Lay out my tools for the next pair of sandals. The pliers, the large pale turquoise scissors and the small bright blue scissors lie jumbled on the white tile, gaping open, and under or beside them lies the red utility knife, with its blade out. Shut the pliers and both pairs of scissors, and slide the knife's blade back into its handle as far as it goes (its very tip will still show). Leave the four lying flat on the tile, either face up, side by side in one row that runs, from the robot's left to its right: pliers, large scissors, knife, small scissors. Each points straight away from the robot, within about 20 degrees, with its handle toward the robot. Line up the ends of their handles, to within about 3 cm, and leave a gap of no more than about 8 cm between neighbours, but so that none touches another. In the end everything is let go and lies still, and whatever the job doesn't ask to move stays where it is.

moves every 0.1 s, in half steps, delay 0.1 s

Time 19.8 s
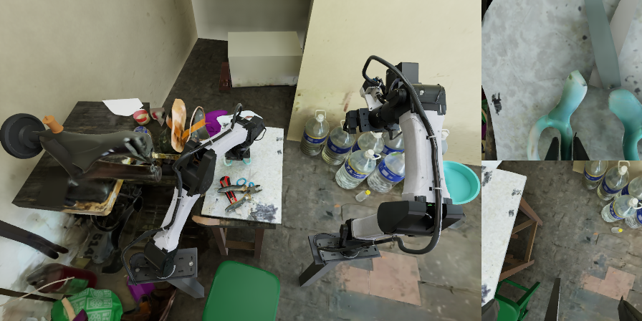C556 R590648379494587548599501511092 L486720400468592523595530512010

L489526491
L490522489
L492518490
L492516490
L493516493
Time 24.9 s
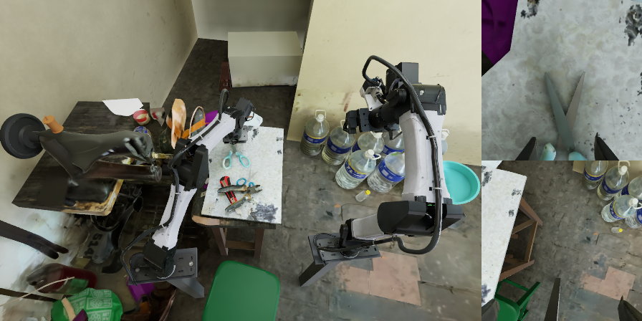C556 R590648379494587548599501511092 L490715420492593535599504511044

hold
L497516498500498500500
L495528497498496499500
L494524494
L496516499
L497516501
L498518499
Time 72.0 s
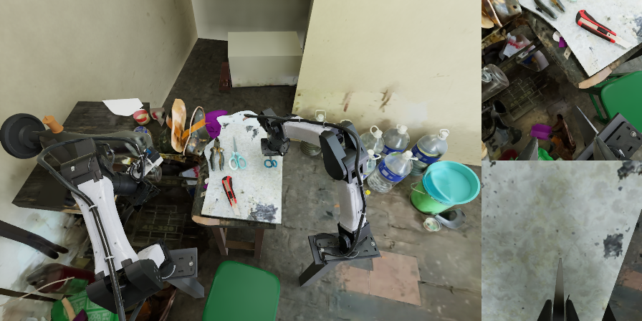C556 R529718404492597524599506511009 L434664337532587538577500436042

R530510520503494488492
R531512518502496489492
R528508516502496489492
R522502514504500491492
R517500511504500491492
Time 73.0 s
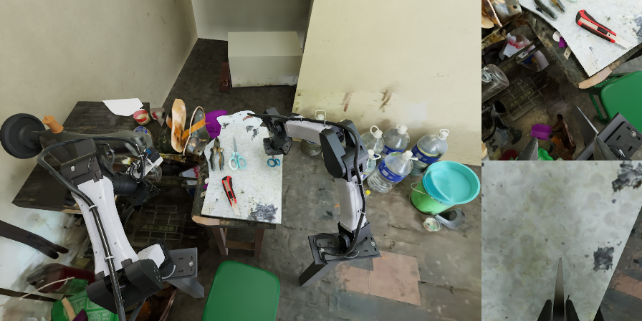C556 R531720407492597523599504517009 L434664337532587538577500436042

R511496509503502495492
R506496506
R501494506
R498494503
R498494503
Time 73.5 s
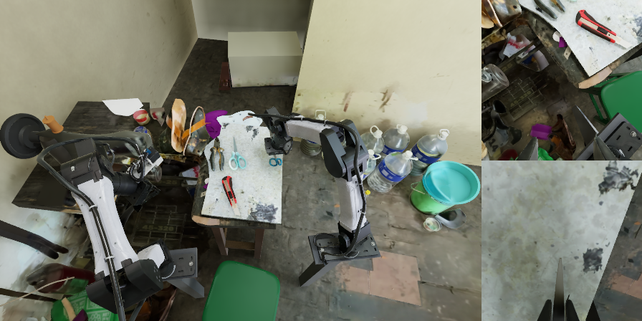C556 R533720408495597525599501515009 L434664337532587538577500436042

R496496502
hold
hold
hold
hold
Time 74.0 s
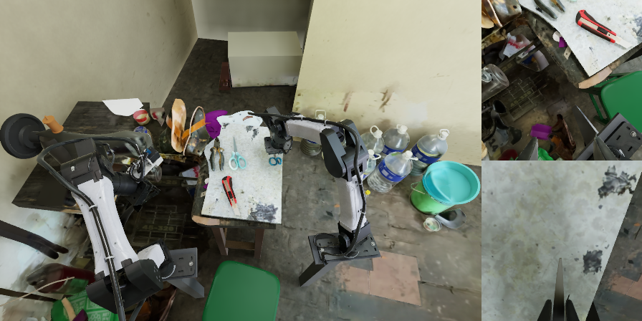C556 R533719408495597525599501516009 L434664337532587538577500436042

R497512508503502502492
R497520515506504502492
R497526515506504502492
R505530508
R507528504500506500492
R508530498
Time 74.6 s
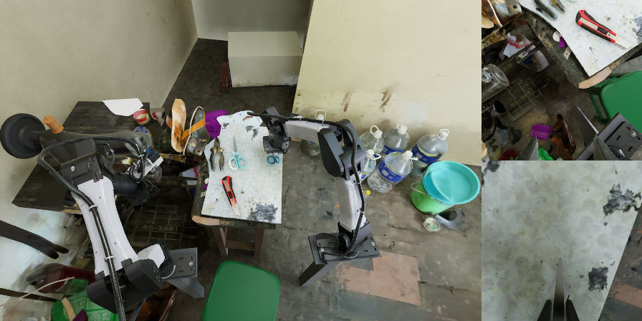C556 R531721412493595530599502515009 L434664337532587538577500436042

R508530495
R508534491
R510538488495504497492
R510532488495504497492
R510526488497504498492
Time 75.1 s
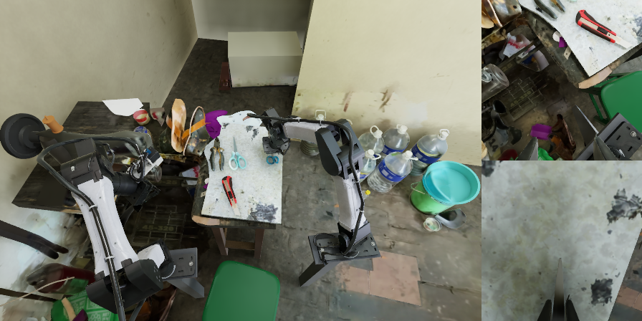C556 R531724413493595531599502515009 L434664337532587538577500436042

R509520489
R510518488
R510516488
R510516488
R508512491
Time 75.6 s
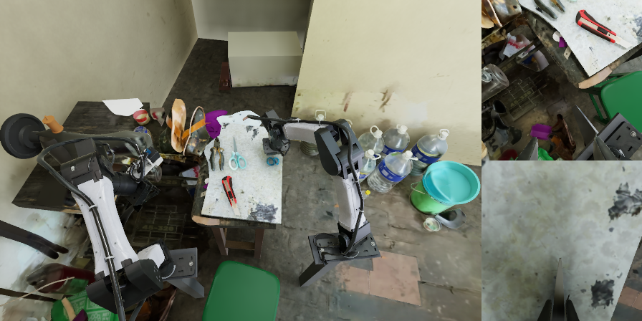C556 R532726412494595530599502515009 L434664337532587538577500436042

R505504496
hold
hold
hold
hold
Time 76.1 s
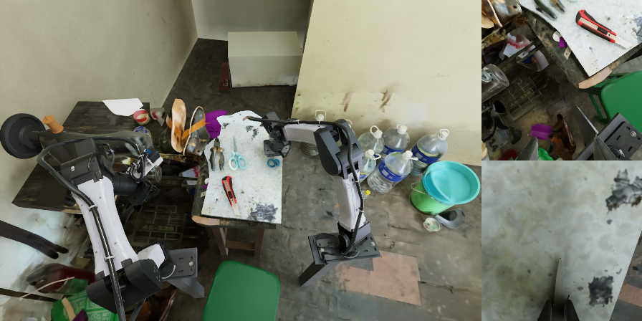C556 R532727411495595529599502513009 L434664337532587538577500436042

R499498502500500500517 L519510508501512510493
R499498502500500500517 L538520515502526518493
R496470507505500503513 L550528516502534523488
R492444512512500508500 L551538510498532525491
R489416517518500509500 L547540512497532527488
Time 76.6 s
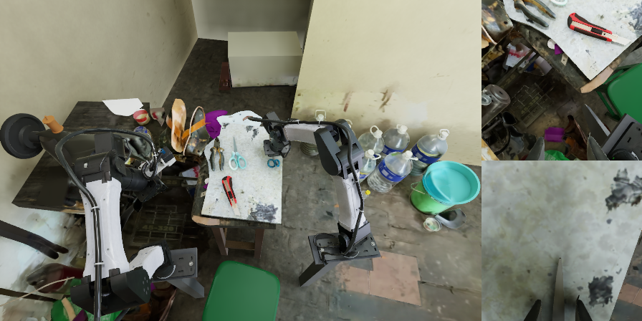C556 R533727411495595529599502513025 L441666340531588536565508424030

R487390520523500513500 L544542512497532529491
R511392502520490510500 L536542511496528528488
R533408479512482508500 L528542511495526526492
R548428462505474503500 L524538511496524524500
R548438455503468502506 L524538511497526522494
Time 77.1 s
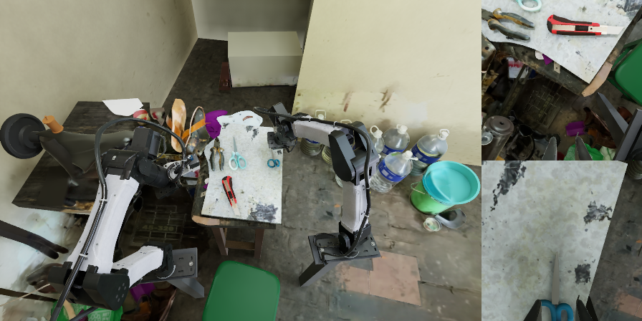C556 R536712412490592538599505515025 L452671343526592529542517411013

R544440450503462502506 L527540510497528522494
R540442450503460502500 L525540509499528521500
R539438451503460502500 L525540509499530521494
R540440450503458502500 L525540509499532521495
R537442450505460503500 L525540509499534521500
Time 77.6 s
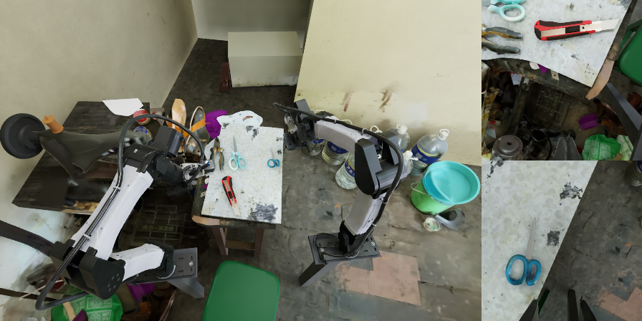C556 R549702403485592536595504529030 L458676346521595525524520405000

R537442450507458504505 L526542508499534521500
R538442449507458504505 L526544508499536521500
R537444450507458504500 L524544506497536519500
R534444451508456505500 L524544506497536519500
R534446451508456505500 L527544506497538519500
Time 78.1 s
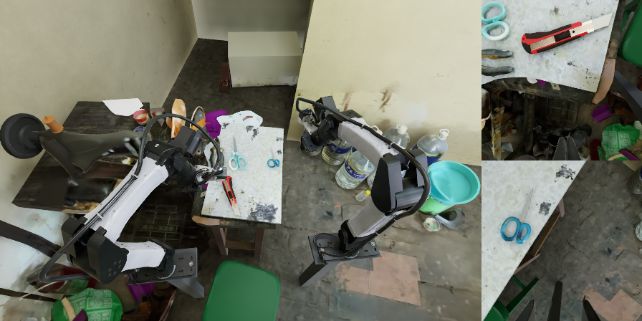C556 R561692394479592534589504545034 L465682349516597520503520402000

R532448451508456505500 L527542506498538518500
R533446453510456507500 L526542508498538518500
R533440453513454506500 L526540508499538516500
R532436459514456507500 L526540508499538516500
R530428465521454509500 L526538508499540516500
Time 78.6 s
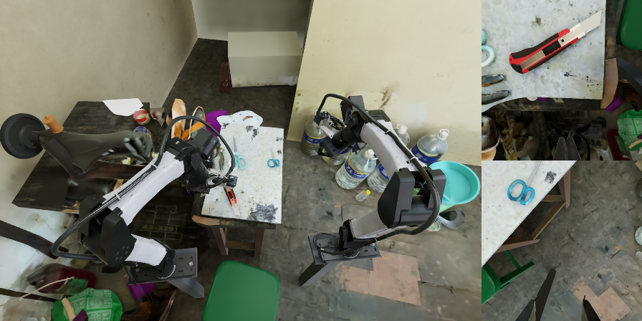C556 R574685383473592528580506560034 L471689350511598514480516403000

R531422468523454508500 L528538509497540515500
R528424468523454508500 L529536510498540513500
R510438485524462506500 L536536514498544513500
R493456500522470507500 L543538518498550513500
R482468502517480506500 L546542521498554513500
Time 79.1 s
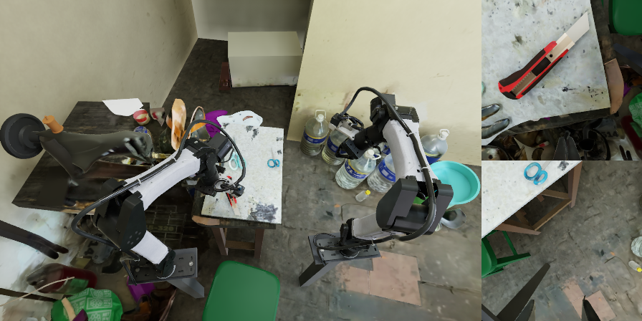C556 R583677376466590526568504573034 L477698352505600507458509410000

R482472502513486506500 L547546519497556515500
R484472502510490507500 L547544519496558514500
R484472502510490507500 L546542518495556511500
R487478501508492505500 L533530515497544508500
R492486502507496504500 L528524511498538506500
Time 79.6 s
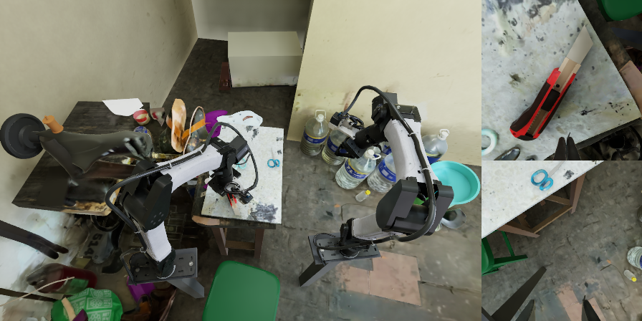C556 R582674377463588528564502577034 L485707355498600501432499426000

R496494499 L528522511499536504500
L528524511498534506500
L525524509498532506500
L520516506499524504500
L512514503501518503500
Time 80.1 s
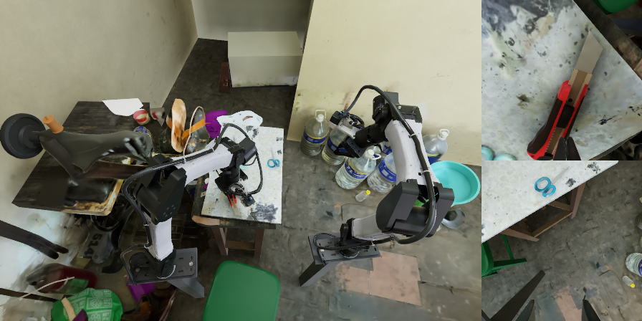C556 R580673377461587529562502578034 L489712356496600498421495439000

L508516503502512501500
L506520502502510501500
L504526498501508503500
L499528494499508504500
L495526490497508505500
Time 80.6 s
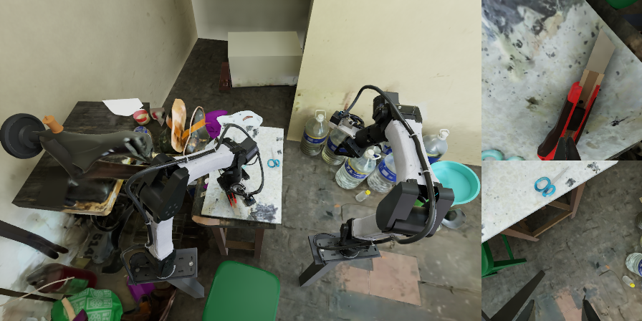C556 R581673377461587530562502578034 L491713358498600500419498441000

L493524486496508507500
L494522487496506507500
L494520487497506505500
L493520488497506505500
L493518488497506505500
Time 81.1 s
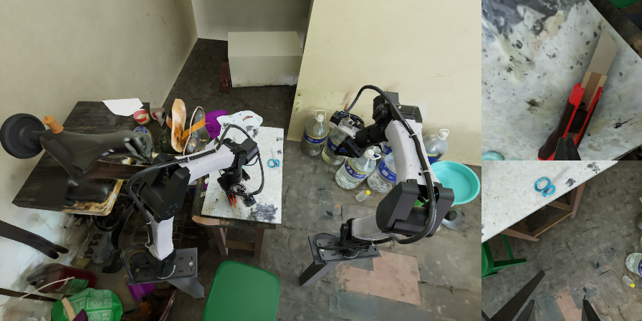C556 R581673377461587530562502578034 L491714358497600500419498442000

L495514490498506506500
L497510493
L499506497
hold
hold
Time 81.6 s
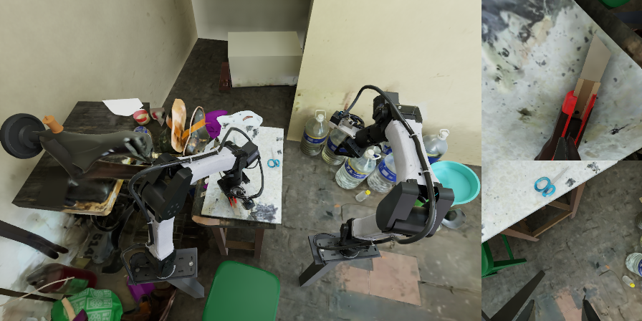C556 R581673377461587530562502578034 L490716357495600499417495444000

hold
hold
L491510492
L481520485499498502500
L481520485
L491508496
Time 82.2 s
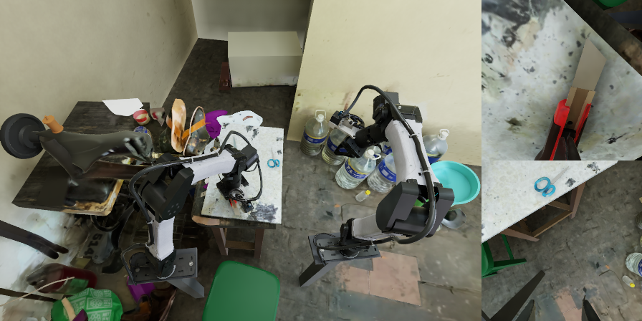C556 R581673377461587530562502578034 L489719355493600498417493444000

L497502501
L494502498
L494508498
L494514498
L490522493
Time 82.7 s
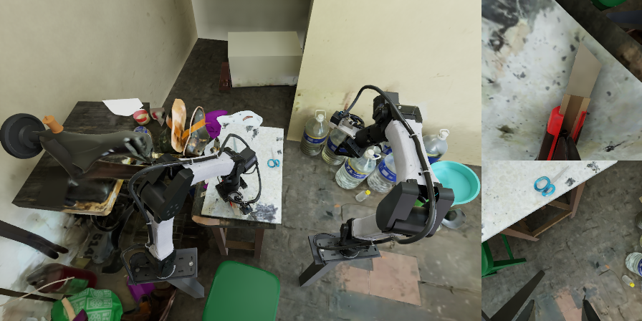C556 R581673377461587530563502578034 L488721354494600499417494444000

L486530488
L481526500
L477524509495498504500
L478524512492498505500
L476524518494498506500
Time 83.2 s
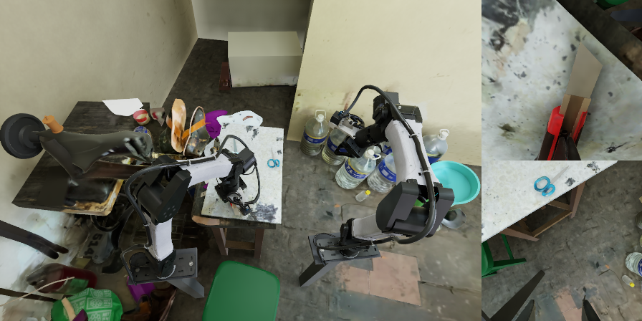C556 R581673377461587530563502578034 L488721355496600501417497445000

L477524521494498506500
L478524519494498506500
L478524519494496506500
L478526519494496506500
L475526520493496507500
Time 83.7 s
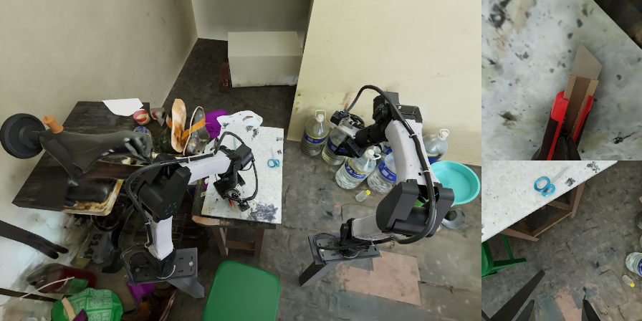C556 R581673377461587530563502578034 L487721358497600501416498445000

L475526520493496507500
L477526521494496506500
L477526521494496506500
L474526521494496506500
L475526520494498506500
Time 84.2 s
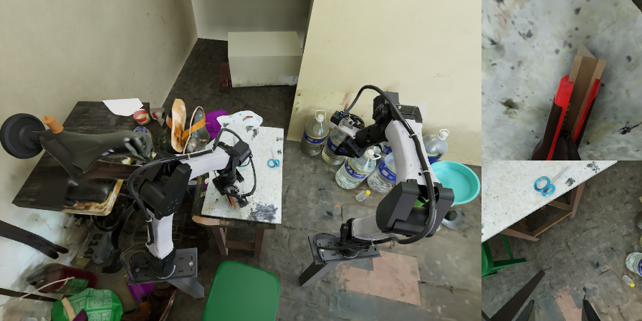C556 R581673377461587530563502578034 L486721362497600501417498445000

L475528520493498507500
L476528518493498507500
L474528521494496506500
L473528523494496506500
L474528519495494508500
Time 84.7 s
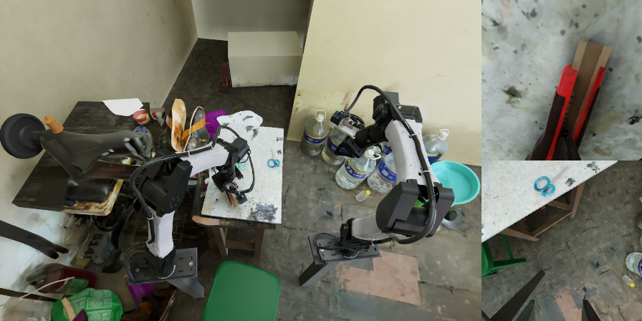C556 R581673377461587530563502578034 L485721365498600500416498446000

L481520511495496508500
L489510510495494508500
L489510510495494508500
L488510511498496506500
L486510510499494504500
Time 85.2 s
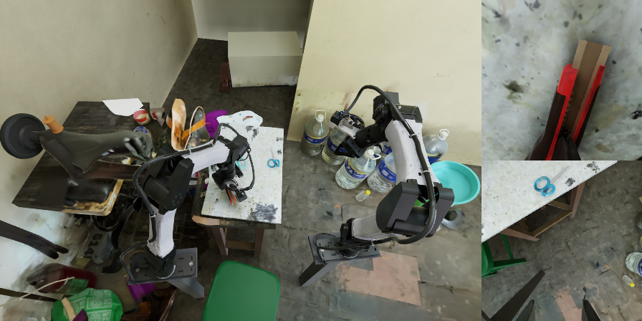C556 R581673377461587530563502578034 L485721366497600498416496446000

L487510508499494504500
L487510508499496504500
L487510508499496504500
L487510508499494504500
L487510508499494504500
L487510508499494504500
L487510508499494504500
L487510508499496504500
L487510508499496504500
L487510508499494504500
L492508505499494504500
L498504499499496504500
L498496499499494504500
L498490503499494504500
L504460512508494498500
L510428521518494490500
L515404517508494484540
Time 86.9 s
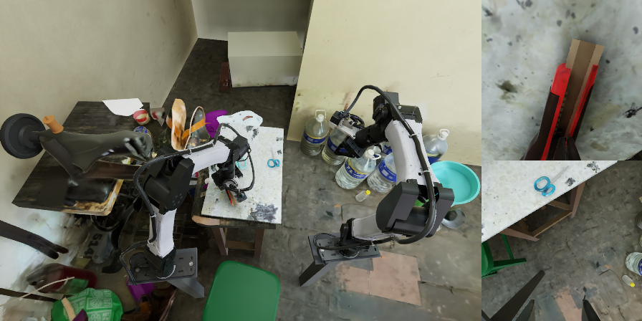C556 R581673377461587530563502578034 L484720365494600498416494445000

L517380506494494480540
L524410504483494475538
L525452502478494471517
L519506496471496471508
L518540490468496476500
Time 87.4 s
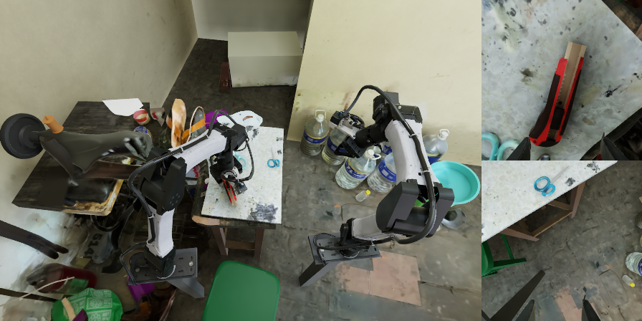C556 R581673377461587529563502578034 L485709364501599489417494444054

L515540491472498481500
L516532494484498485500
L516526498494498487500
L510518499497496491500
L500520488494496494500
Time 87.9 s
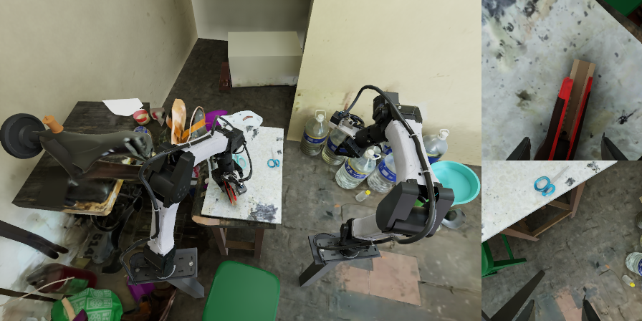C556 R581673377461587529563502578034 L487718363507597477417493445055

L499518487494496494500
L497516486494496494500
L501506491497496493500
L503506495497496493500
L504506498497496493500
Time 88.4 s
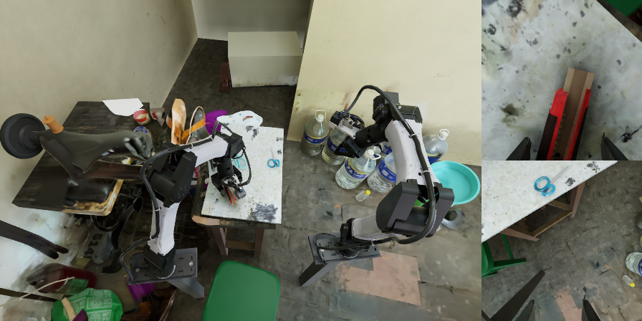C556 R581673377461587529563502578034 L486722361507597476417492445055

L504504498497496493500
L506506499496496495500
L508508503496496495500
L508506503496496495500
L508502503496496495500
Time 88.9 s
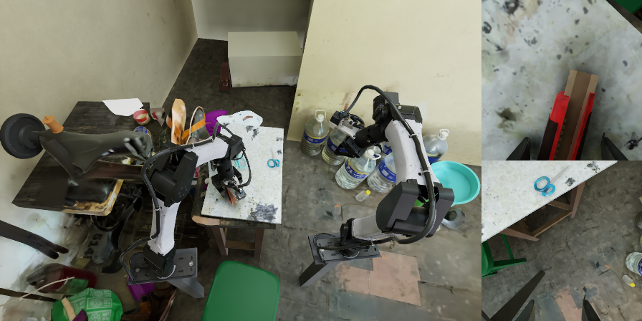C556 R581673377461587529563502578034 L486724361508597476417493445055

L506500502496496495500
L508500503496496495500
L508500503496496495500
L506500502498496496500
L505500503
L502500504
L502500504
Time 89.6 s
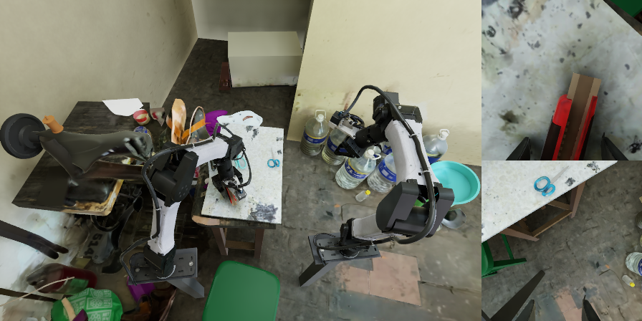C556 R581673377461587529563502578034 L487724361509596475417493445055

hold
hold
hold
hold
hold
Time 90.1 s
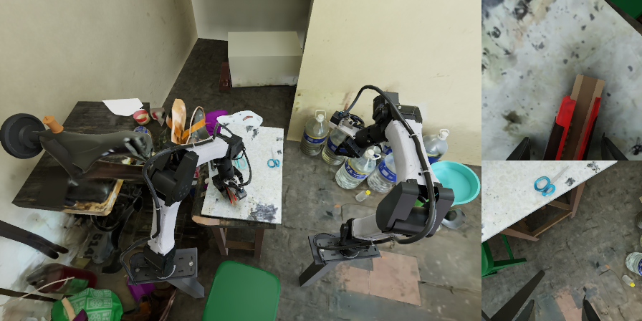C556 R581673377461587530563502578034 L487724361510596474417494444055

hold
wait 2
L498500503500500500460
L499500502500500500460
L496500499500502500465
L498500499500502500469
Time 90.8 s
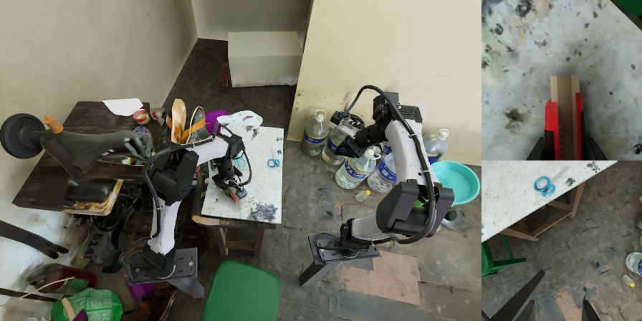C556 R581673377461587530563502578034 L487724362510596474418494443031

L498500499500502500469
L498500499500502500469
hold
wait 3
L502468504510500495490
L507438512519500489490
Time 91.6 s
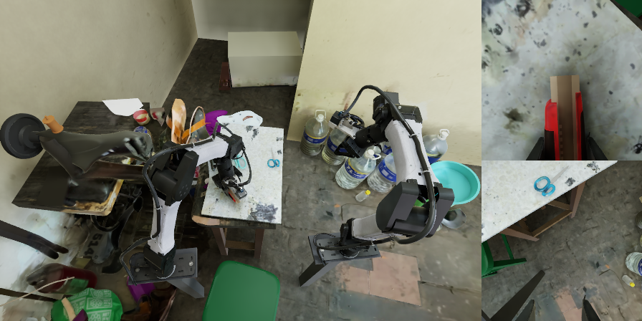C556 R581673377461587530563502578034 L487724362510596474418494444031

L513412520526494486490
L519390529531490485490
L522408531525474490490
L525432535518458495490
L529454536511446498490
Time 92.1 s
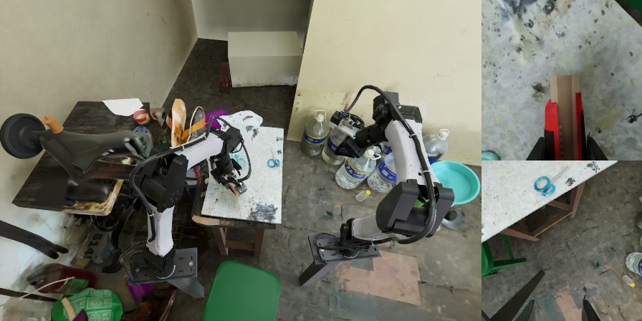C556 R581673377461587530563502578034 L488714365515598486421503439031

L529460536509442501490
L531468537509440501490
L533476534506440502490
L534486529503438502490
L532488531502438501490
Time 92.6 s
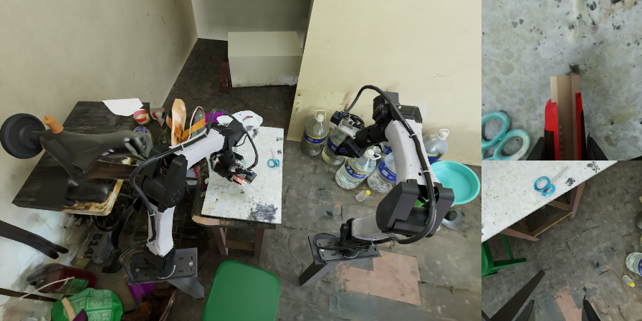C556 R581673377461587530563502578034 L491711372514599495445504416031

L531484532504438501490
L533484534504438501490
L534484532506438499490
L532484531506438499490
L532484531506436499490
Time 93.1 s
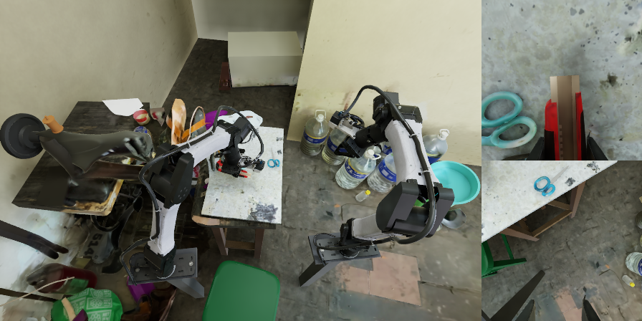C556 R581673377461587530563502578034 L494712378511599501479503402031

L534482532507436497490
L532484531507438497490
L531484530507438497490
L531484530508438495490
L530484527506438494490
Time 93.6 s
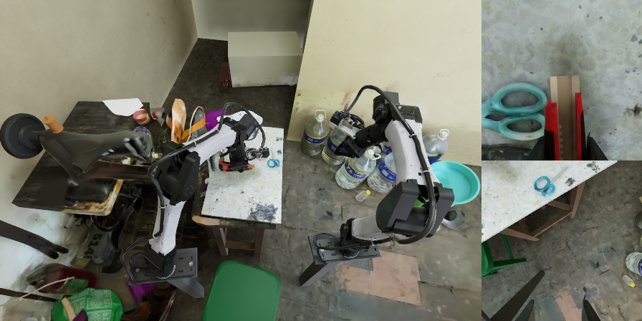C556 R581673377461587530563502578034 L498712384508599507516506401031

L530482527506438494490
L530482527507438493490
L530484527509438494490
L530484527509438494490
L529484529510438492490
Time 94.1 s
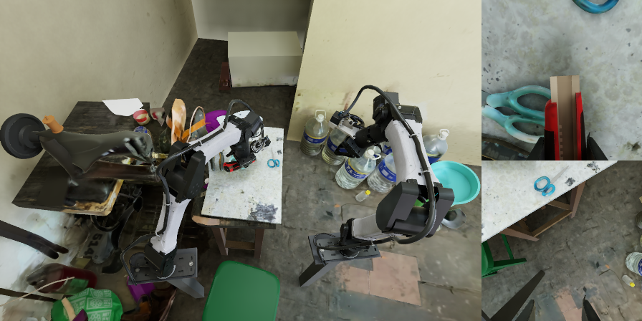C556 R581673377461587530563502578034 L501712390507599513550508414031

L529484526510438492490
L527482527508438491490
L529482529509438489490
L529482529511438490490
L530484527511438490490
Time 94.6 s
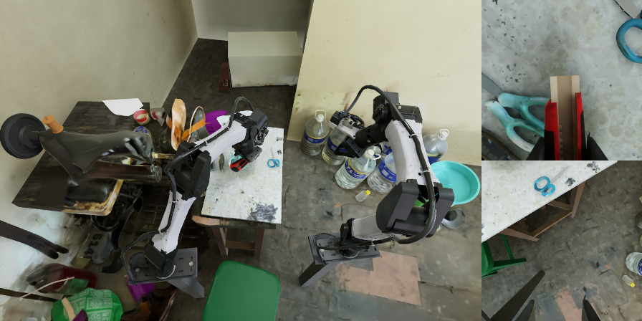C556 R581673377461587530563502578034 L504713396504598518578508438031

L530484527512440489490
L530486527513440487490
L527486527513440487490
L529486529513440487490
L531492530513440487490
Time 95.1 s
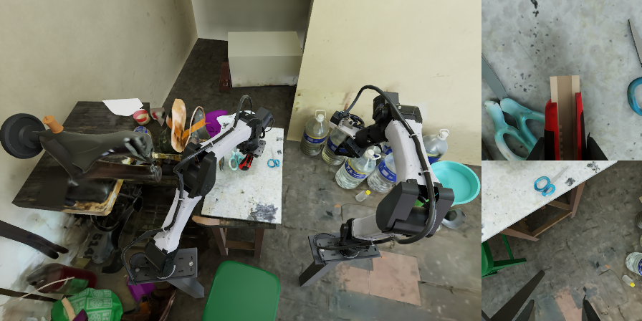C556 R581673377461587530563502578034 L508714402501597524595506469031

L531494530513442487490
L525492521512456489490
L521494516511466490490
L522492514511474490490
L525492516511478490490
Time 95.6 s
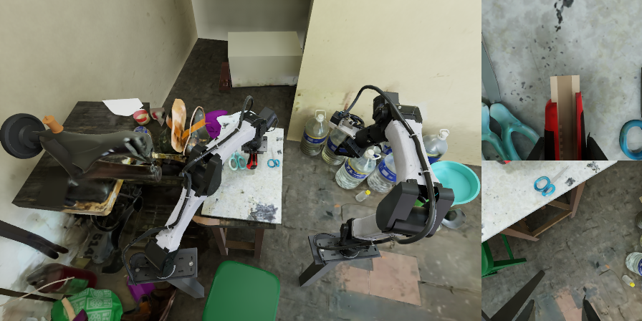C556 R581673377461587530563502578034 L510716406498596528600503497031

L523494515510480492490
L525492514510482492490
L525492514509484494490
L523492513509484494490
L519490508508488495490
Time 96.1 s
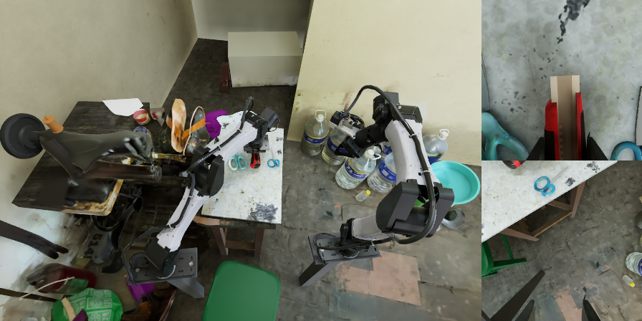C556 R581673377461587530563502578034 L512719409498595530600499508031

L516486501507492497490
L516480501507496497490
L516480501507498497490
L517480499507498497490
L516482498507498497490
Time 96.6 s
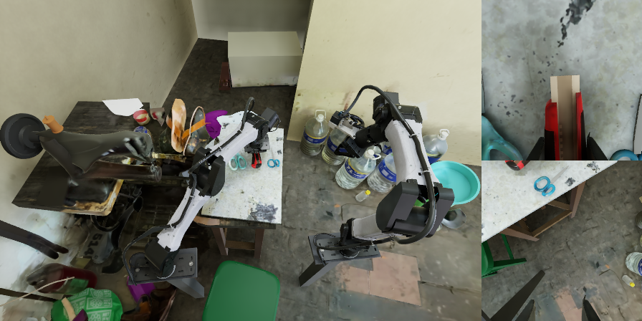C556 R581673377461587530563502578034 L512720410498595530599499511031

L514482500507498497490
L509484501
L502484504
L499486504
L499486502
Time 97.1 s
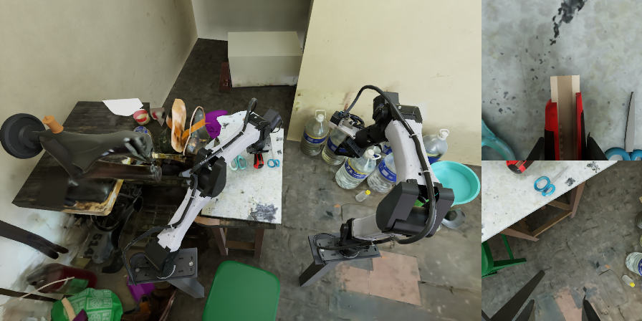C556 R581673377461587530563502578034 L514719410498595532599498512031

L499486502
L499488502
L500488500
L500488500
L498488499
L498492499
L498496499
hold
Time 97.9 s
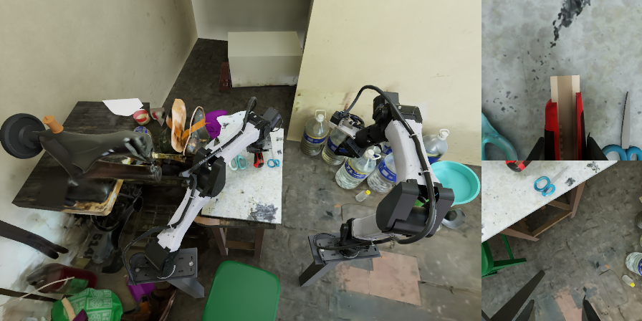C556 R581673377461587530563502578034 L515717410499594533599497512031

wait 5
L497514508501500503490
L494522513
L494528517502500504490
L495534518
L494538517500500507490
L491546513498500506490
